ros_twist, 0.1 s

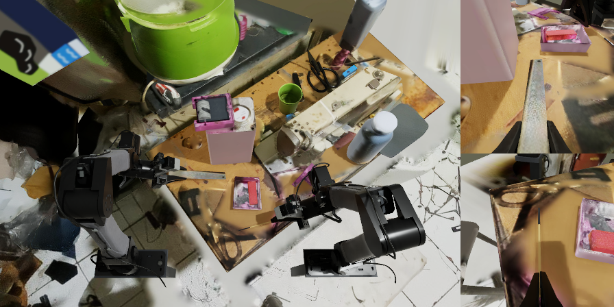R 125 -123 13, -22 84 -49, 97 25 0, 2. L 268 168 31, 2 -90 -44, -100 0 -4, 27. Camera -68 18 1051, 37 0 -93, 0 -100 0

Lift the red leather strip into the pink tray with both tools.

right_twist: {linear: {x: 0.000, y: 0.000, z: 0.000}, angular: {x: 0.00, y: 0.00, z: 0.00}}
right_gripper: {position: 0.000}
left_twist: {linear: {x: 0.004, y: 0.001, z: -0.023}, angular: {x: -0.05, y: 0.02, z: -0.03}}
left_gripper: {position: 0.001}
